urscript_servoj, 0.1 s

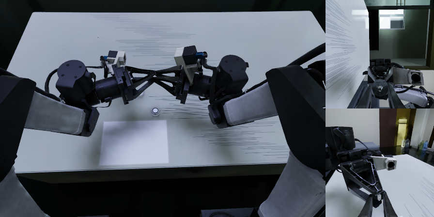R joints 10 115 42 72 -64 1, 377 -10 153, 28 96 0, 96 -28 -2, 14. L joints -11 113 40 72 60 -89, 377 9 153, 33 -94 -1, -1 -1 100, 23. Camera 64 0 561, 47 -4 -88, -5 -100 3
servoj([0.1790, 2.0022, 0.7359, 1.2623, -1.1083, 0.0189]) # right
rq_move(216) # right
servoj([-0.1862, 1.9761, 0.6992, 1.2549, 1.0474, -1.5485]) # left
rq_move(192) # left

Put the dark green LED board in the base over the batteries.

servoj([0.1778, 2.0005, 0.7329, 1.2636, -1.1024, 0.0189]) # right
rq_move(240) # right
servoj([-0.1858, 1.9738, 0.6995, 1.2521, 1.0505, -1.5476]) # left
rq_move(206) # left
